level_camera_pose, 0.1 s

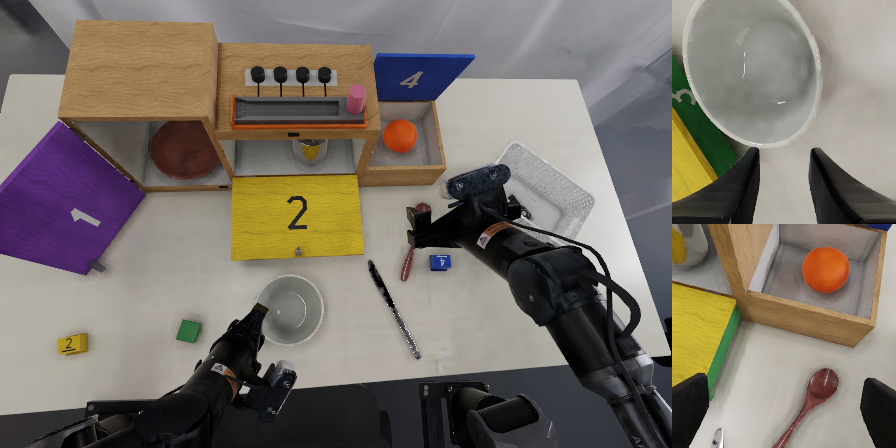R 208 496 187, -18 77 62, 95 -1 30, 86. L -86 600 -1, 15 88 45, -46 46 -75, 26. Camera 707, 8 95 30, 100 -9 0
R552624297482577562595499530086 L478650250515588545454546425026

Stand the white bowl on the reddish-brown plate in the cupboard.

R552624296481577562596500529086 L480654245511589544434540437026
